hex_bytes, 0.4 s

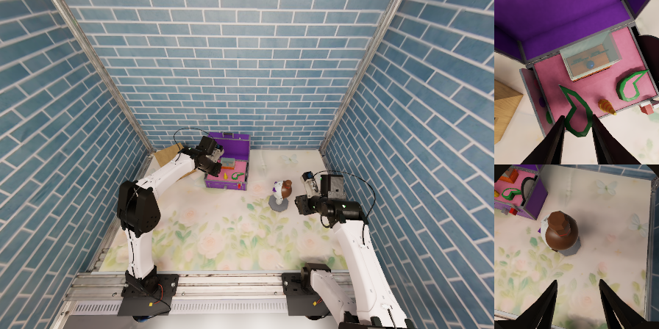R 234 606 315, -13 82 56, 97 0 23, 59. L -154 673 520, 17 89 42, 91 2 -42, 36. Camera 801, 1 77 64, 100 -1 0

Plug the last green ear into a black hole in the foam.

80080080080080080058480680B7F77F880980CBA7
